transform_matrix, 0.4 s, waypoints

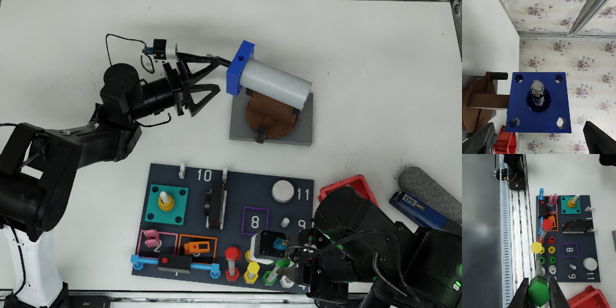R 68 -106 286, 5 60 -80, 99 -11 -1, 18. L 441 10 157, 40 -92 -4, 5 -2 100, 89. Camera -23 -23 990, 34 0 -94, 1 -100 1
right matrix: 0.093 0.994 0.053 0.068 0.792 -0.107 0.602 -0.106 0.604 -0.014 -0.797 0.286; gripper: 0.018
left matrix: 0.915 0.049 0.401 0.441 0.403 -0.018 -0.915 0.010 -0.038 0.999 -0.036 0.157; gripper: 0.089

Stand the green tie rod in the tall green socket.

right matrix: 0.099 0.992 0.079 0.073 0.800 -0.126 0.587 -0.106 0.592 0.005 -0.806 0.281; gripper: 0.000
left gripper: 0.090
